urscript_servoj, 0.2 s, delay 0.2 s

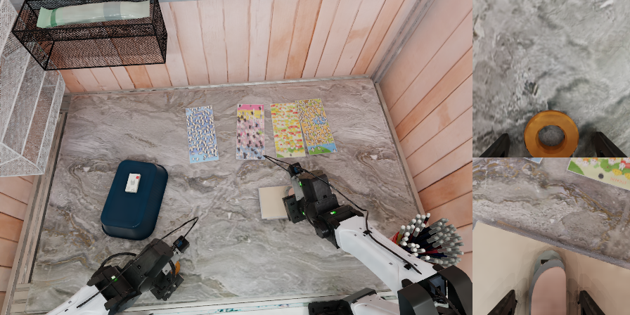R joints 17 81 34 -11 0 0, 304 -209 47, 50 16 -85, 30 -95 0, 55. L joints -47 65 21 -27 0 0, 143 153 14, 23 -24 -94, -73 -68 0, 74. Camera 55 -32 861, 43 -2 -90, -7 -100 -1
servoj([0.2982, 1.4145, 0.6013, -0.1984, -0.0006, 0.0003]) # right
rq_move(101) # right
servoj([-0.8171, 1.1314, 0.3726, -0.4658, -0.0044, 0.0009]) # left
rq_move(49) # left

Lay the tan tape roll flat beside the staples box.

servoj([0.2826, 1.2952, 0.7116, -0.4354, -0.0044, -0.0058]) # right
rq_move(98) # right
servoj([-0.8102, 1.1779, 0.3604, -0.4210, 0.0003, 0.0068]) # left
rq_move(161) # left
